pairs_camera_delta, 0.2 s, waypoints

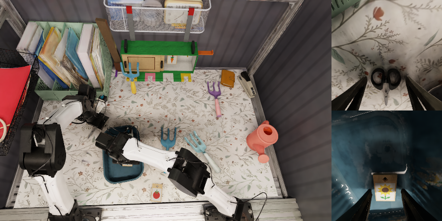R -168 213 877, -6 38 92, 100 5 5, 58. L -335 56 958, 0 35 94, 92 38 -14, 83. Camera 908, 5 -46 -89

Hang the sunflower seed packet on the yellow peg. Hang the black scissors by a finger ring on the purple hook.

R: position x=-3 y=+0 z=+5 rotation rx=+0.1 ry=-0.2 rz=-0.3 grip=+1 | L: position x=+2 y=+0 z=+1 rotation rx=+0.1 ry=+0.4 rz=+0.9 grip=+1
